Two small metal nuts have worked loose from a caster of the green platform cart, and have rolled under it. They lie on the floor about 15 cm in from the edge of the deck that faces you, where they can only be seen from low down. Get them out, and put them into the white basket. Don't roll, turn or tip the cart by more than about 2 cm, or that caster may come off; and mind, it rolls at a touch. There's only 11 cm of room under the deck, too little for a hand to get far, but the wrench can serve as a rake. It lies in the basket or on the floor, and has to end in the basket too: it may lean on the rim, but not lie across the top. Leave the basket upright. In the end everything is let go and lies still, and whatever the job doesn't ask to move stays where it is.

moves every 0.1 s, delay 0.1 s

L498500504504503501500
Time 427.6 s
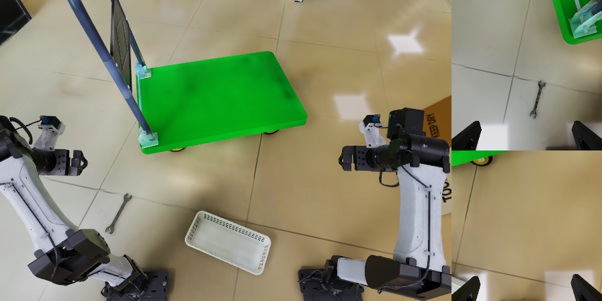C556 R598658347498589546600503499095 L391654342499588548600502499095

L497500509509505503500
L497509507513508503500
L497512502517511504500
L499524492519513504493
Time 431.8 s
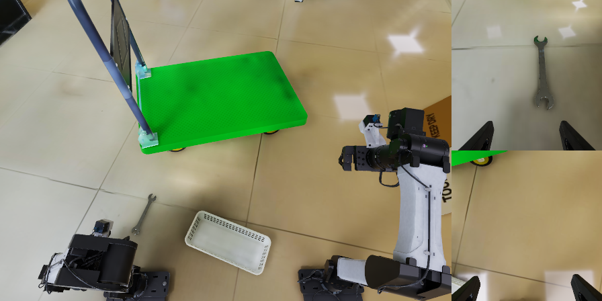C556 R598658347498589546600503499095 L415720311521560577596500474069

L514502500
L507502500
L503501500
L503501500
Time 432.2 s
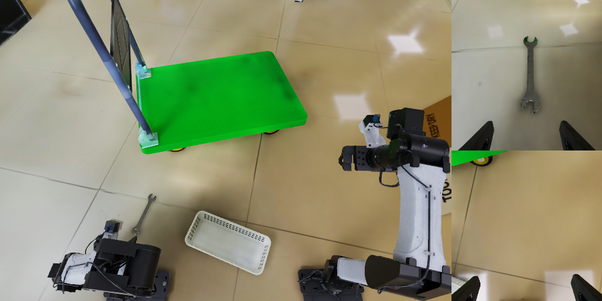C556 R598658347498589546600503499095 L417720311520560577596502474069

L503501500
L503501500
L502501500
hold
hold
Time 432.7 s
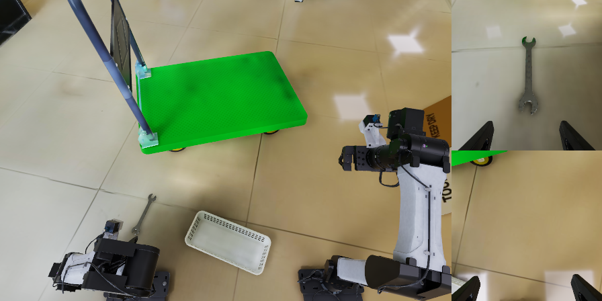C556 R598658347498589546600503499095 L418720311521560577596501473069

hold
hold
L489504505500497503500
L478508511500493506500
L480513519501494507492
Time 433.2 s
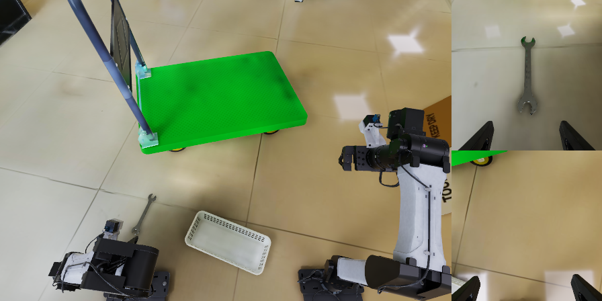C556 R598658347498589546600503499095 L418721312522561576596500473069

L484515524503495507492
L491515525504497506490
L494513524505498505494
L496512518504498503491
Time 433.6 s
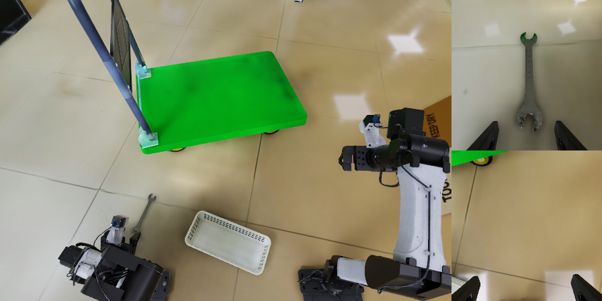C556 R598658347498589546600503499095 L420728317523561576596501471056

L496511513503498502494
L496509508501498501495
L497507505500499502500
L497507501
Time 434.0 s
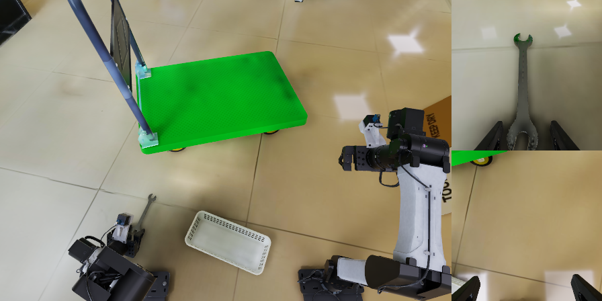C556 R598658347498589546600503499095 L422730320525559577595499470049

L497507499498498502500
L497507498498498501500
L497507498497498501500
L497507497497498501500
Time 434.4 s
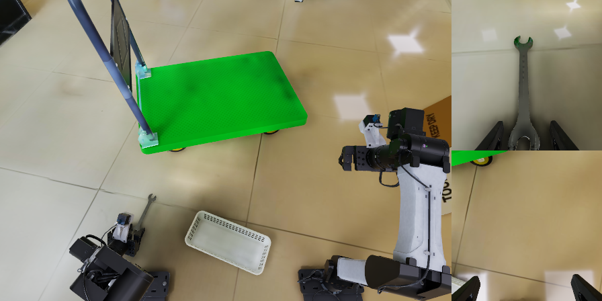C556 R598658347498589546600503499095 L422730321525558578595500469049

L497507497497498502500
L497507497497498502500
L498506497497498501500
L498505496496498501500
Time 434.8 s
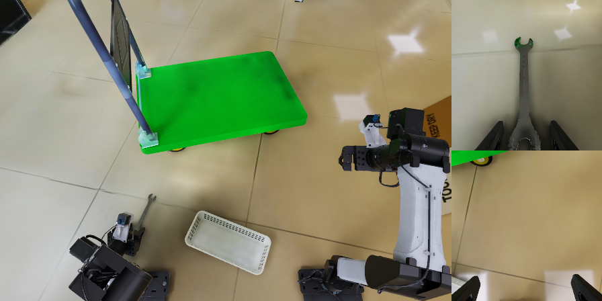C556 R598658347498589546600503499095 L422730321525557578595501469049

L498506496496498501500
L498506496496498501500
L498505497496498501500
L498505497496498500500
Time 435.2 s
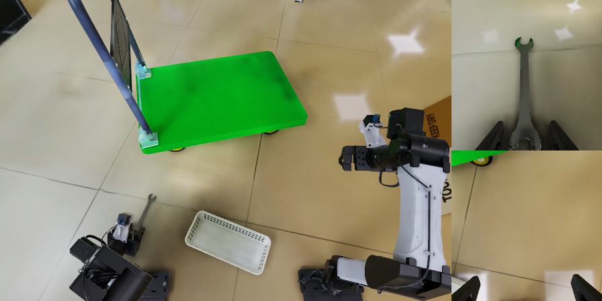C556 R598658347498589546600503499095 L422730321524557578595501470048

L498505496496498500500
L498505496496499501500
L498505497496499501500
L499505497497499501500
L498505497497499501460
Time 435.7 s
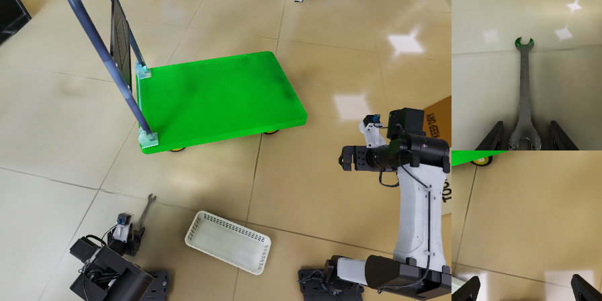C556 R598658347498589546600503499095 L422730321524557578595501470048

L498505497496499501460
L502505496496499499471
L502505496496499499472
L501505496496499499472
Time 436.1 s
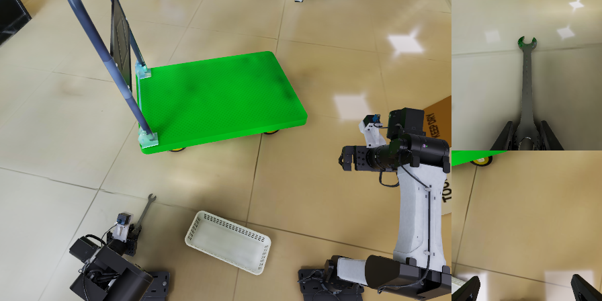C556 R598658347498589546600503499095 L421730321523558579596502471030

L501505496497499499490
L501505496497499499490
L502504496497499499490
L502504496497500499490
L502505496497500499490
L502505496497500499490
L503504496497500499490
L503504496497500499490
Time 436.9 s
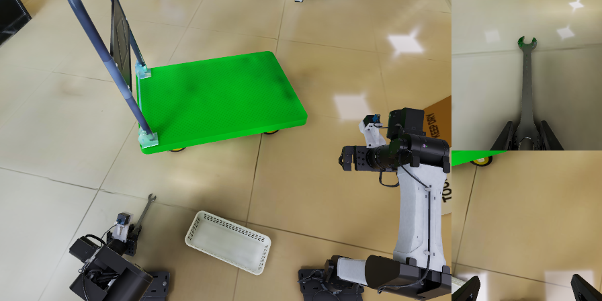C556 R598658347498589546600503499095 L421730321523558578596502471030

L502504496497500499490
L502504496497500499490
L503504496497500499490
L503504496497500499490
L502504496497500499490
L509504492494500495490
L515503488492500491490
L514497488489498489490
L513492488488495488490
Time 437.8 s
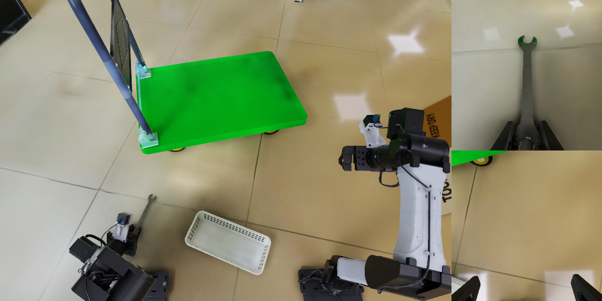C556 R598658347498589546600503499095 L422730320524560576596499471030

L506486494487492491490
L500479501488490495490
L499472510490488497490
L500468517492486498490
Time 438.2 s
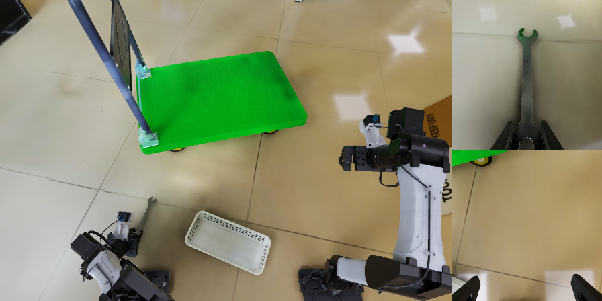C556 R598658347498589546600503499095 L424728317521572567597491479030

L505464522495485498490
L508459527498484497490
L512455529500482496490
L515451532503481496490
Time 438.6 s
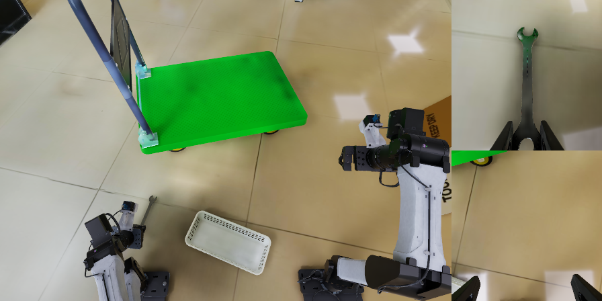C556 R598658347498589546600503499095 L428723320513582556599491490030

L519448534507479495490
L522445536510478494490
L528445537513476492490
L533444537515475490490
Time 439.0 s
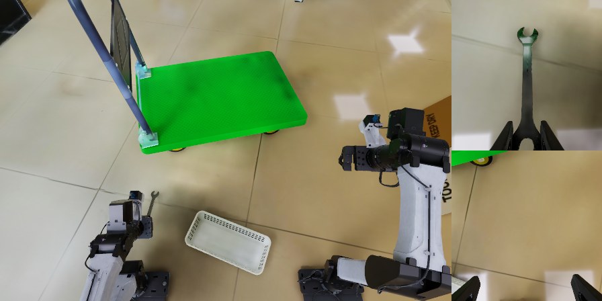C556 R598658347498589546600503499095 L435715324503585553600494504030

L541445535519474486490
L546445534521472482490
L555446532524471477490
L562447531526471472490
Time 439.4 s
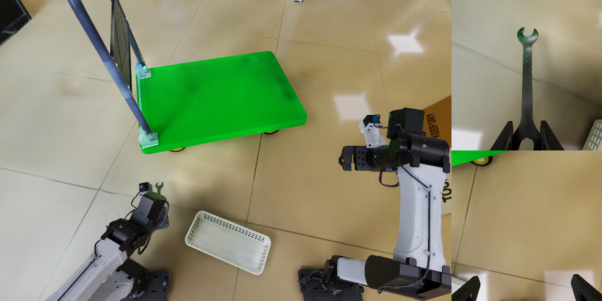C556 R598658347498589546600503499095 L447707328493581559597492522030

L572449529529471465490
L580450528532472458490
L589454527532474451490
L596458524531476445490
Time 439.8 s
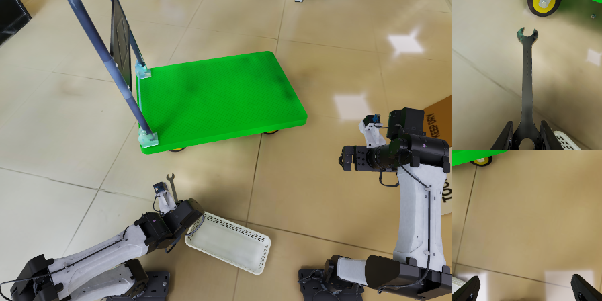C556 R598658347498589546600503499095 L466702332491568573588471537030

L597464524527480443490
L597469522524484442490
L589473525520488444490
L584474527518491446490
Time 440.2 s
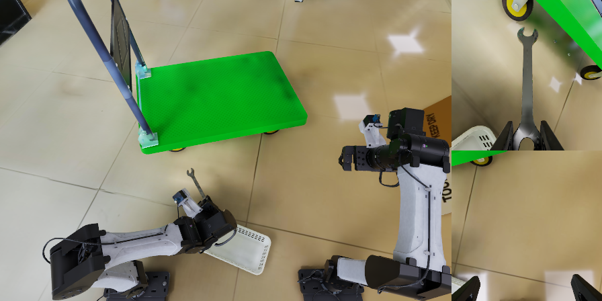C556 R598658347498589546600503499095 L489703337498551586565435540030

L579474533515494448490
L577474536514496449490
L577475543512498451490
L575477549511500452490
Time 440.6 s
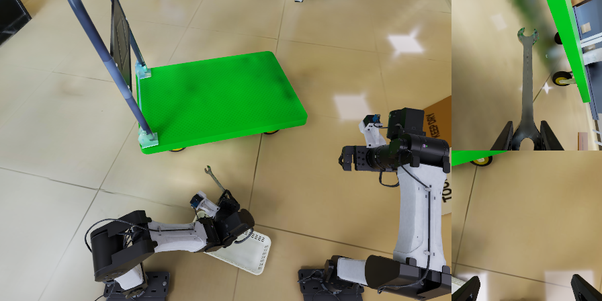C556 R598658347498589546600503499095 L506707346505540591538415535030

L571480559509500455490
L570482564508502457490
L568483567508504461490
L564484568507506465490
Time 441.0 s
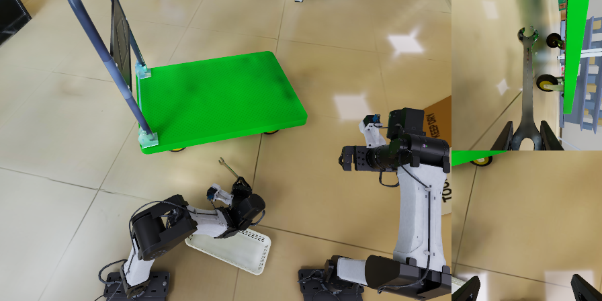C556 R598658347498589546600503499095 L519713364506533594511406532030

L556485563507507471490
L549484560507507476490
L541483553506508480490
L537483548506509483490
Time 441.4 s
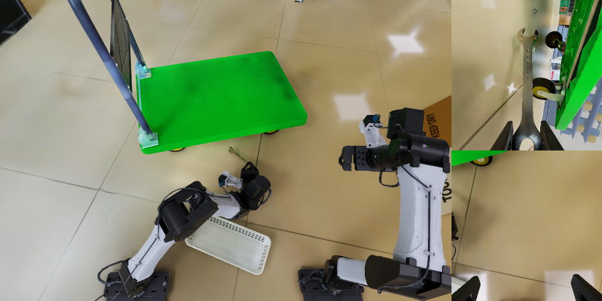C556 R598658347498589546600503499095 L527719383507530595496405531030

L532482542506509485490
L530481537507508487490
L527480529506509489490
L524481522506509490490
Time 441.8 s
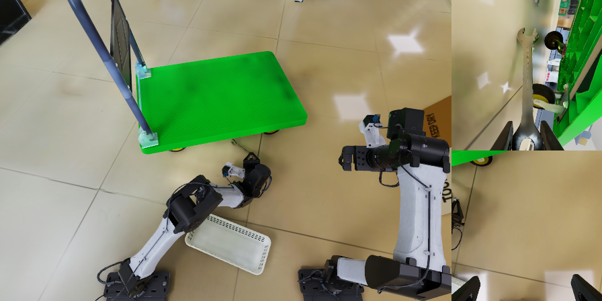C556 R598658347498589546600503499095 L530720394507528596491405528030

L522481515505509491490
L522481511505509491490
L522481508505510492490
L522481507505510492490
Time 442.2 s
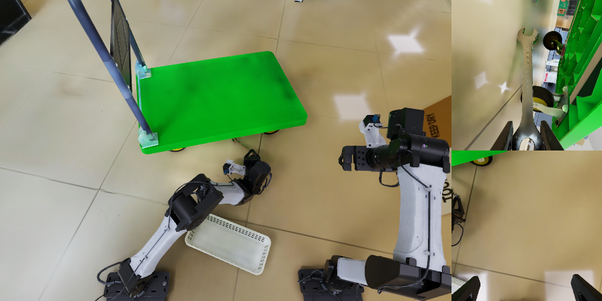C556 R598658347498589546600503499095 L530720396507527596490404528030

L521481507505510492490
L521481507505510492490
L520481507504509492490
L517482505504507493490
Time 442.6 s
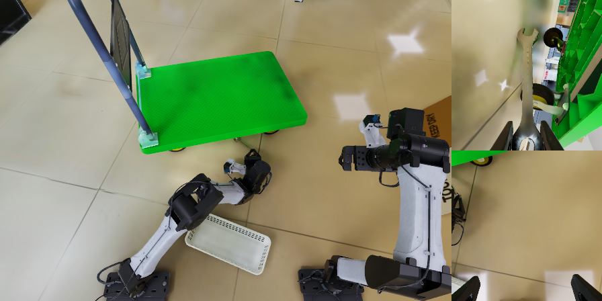C556 R598658347498589546600503499095 L532720397511527596490405528030

L513483503504505494490
L508487502503503495490
L504491501502501497490
L502494500
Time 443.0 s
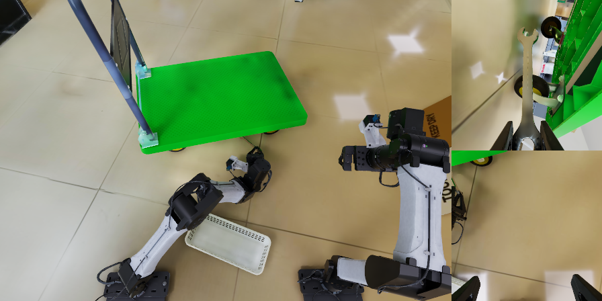C556 R598658347498589546600503499095 L535717397517524596486404526030

L500496501
L499497500
L499498500
hold
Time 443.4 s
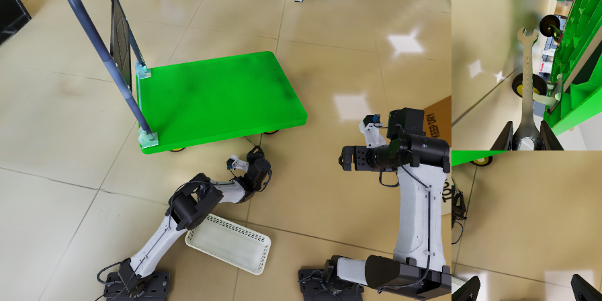C556 R598658347498589546600503499095 L535716398517523596486404526030

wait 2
L505500502500503500490
L512502504499507499490
L519503511499511498490
L523507517499513498490
L518513524499512499490
L513518527499511500490
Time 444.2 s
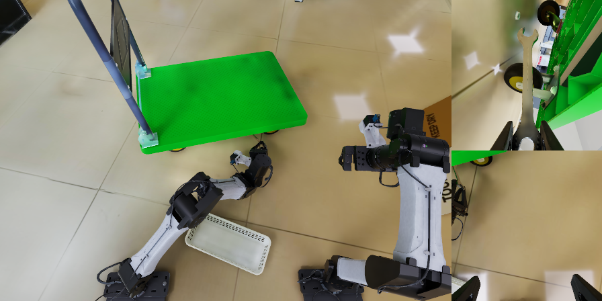C556 R598658347498589546600503499095 L541713403527519594482405525030

L505519527499508501490
L500519526498506502490
L496518520498504503490
L495517516498503503490
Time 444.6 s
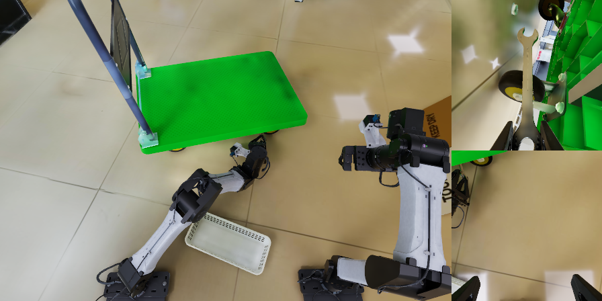C556 R598658347498589546600503499095 L540715413530518594482405524030

L496515510498502503490
L498515506498502502490
L500514502497502502490
L502513500497503502490
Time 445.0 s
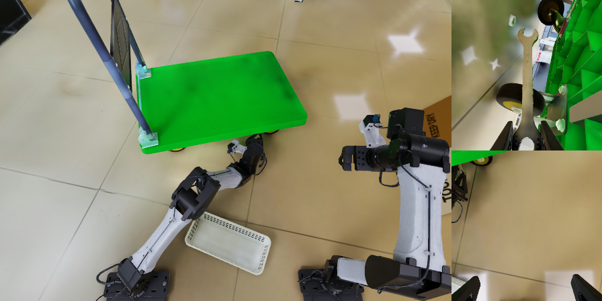C556 R598658347498589546600503499095 L538716416530518594482405524030

L502512499498503502490
L502511500498502502490
L501511500498502502490
L501511500498502502490
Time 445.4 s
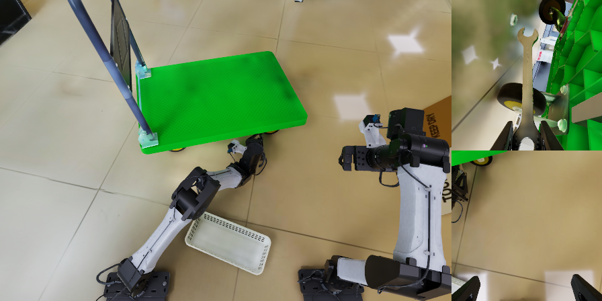C556 R598658347498589546600503499095 L539717416530518594482405524030

L500511499498501502490
L500508499
L500504500
hold
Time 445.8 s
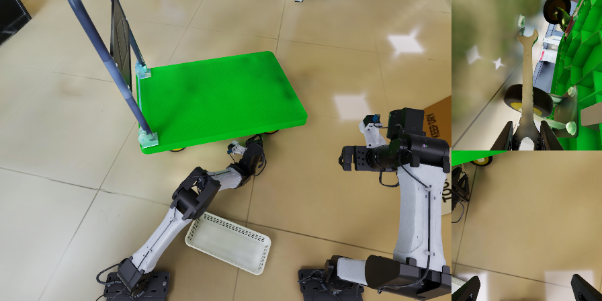C556 R598658347498589546600503499095 L539719416531520593484405526030

hold
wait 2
L499499500501501500490
L499497501
L495498502501500500490
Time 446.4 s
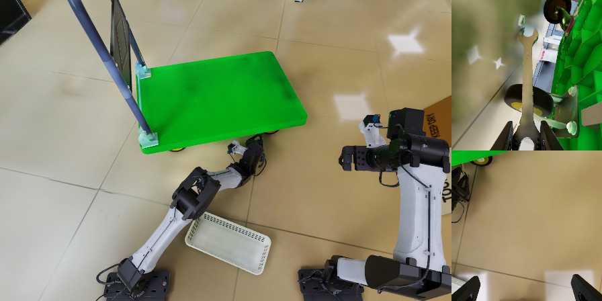C556 R598658347498589546600503499095 L539719416532521593485405526030

L491499503500498500490
L488499503500494500490
L487498502499492500490
L487497499501489499490
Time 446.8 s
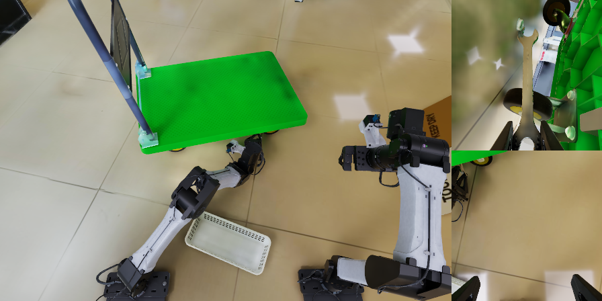C556 R598658347498589546600503499095 L537719417529521593485405526030

L487496498502487497490
L485494495502488496490
L482493492503489496490
L483495489502492497490
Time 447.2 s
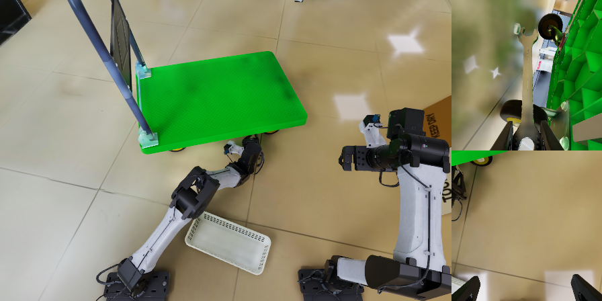C556 R598658347498589546600503499095 L532720418520519596482404523030

L483494487501494498490
L487496487498496500490
L489499488497497501490
L493498491497497500490
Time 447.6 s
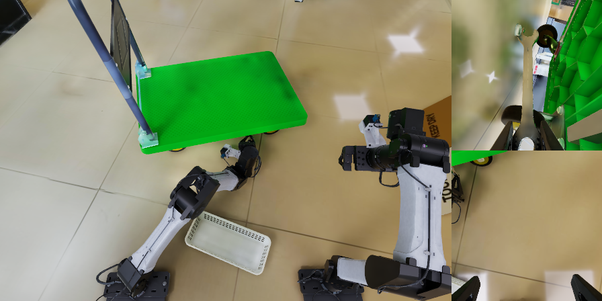C556 R598658347498589546600503499095 L528720416516518597481404521030

L495498493497498500490
L496498493497498500490
L496498493497498500490
L497498493497498500490
L496498493497498500490
